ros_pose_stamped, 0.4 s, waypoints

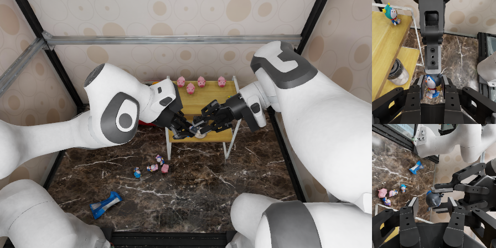R 286 -112 377, -21 84 -49, -10 48 87, 48. L 277 -73 373, 15 -64 -75, -97 -23 0, 27. Camera -137 -69 892, 64 1 -77, 2 -100 0
right_pose: {position: {x: 0.2858, y: -0.1117, z: 0.3767}, orientation: {x: 0.098, y: -0.858, z: -0.500, w: 0.065}}
right_gripper: {position: 0.0477}
left_pose: {position: {x: 0.2773, y: -0.0729, z: 0.3727}, orientation: {x: 0.733, y: -0.583, z: 0.276, w: 0.218}}
left_gripper: {position: 0.0265}

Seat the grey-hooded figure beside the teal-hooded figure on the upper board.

right_pose: {position: {x: 0.2832, y: -0.0958, z: 0.3684}, orientation: {x: 0.098, y: -0.858, z: -0.501, w: 0.063}}
right_gripper: {position: 0.0482}
left_pose: {position: {x: 0.2771, y: -0.0729, z: 0.3726}, orientation: {x: 0.732, y: -0.583, z: 0.277, w: 0.218}}
left_gripper: {position: 0.0001}
